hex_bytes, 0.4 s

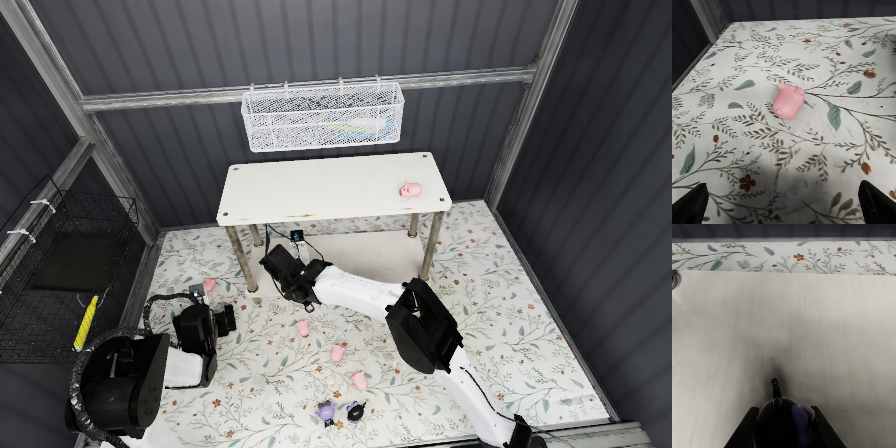R -114 770 567, -6 67 74, 100 -2 9, 33. L -369 826 484, -30 45 84, 95 10 29, 94. Camera 874, -3 72 69, 100 4 0

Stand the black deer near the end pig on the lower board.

8087F97F7809802801B22800800800800800800000
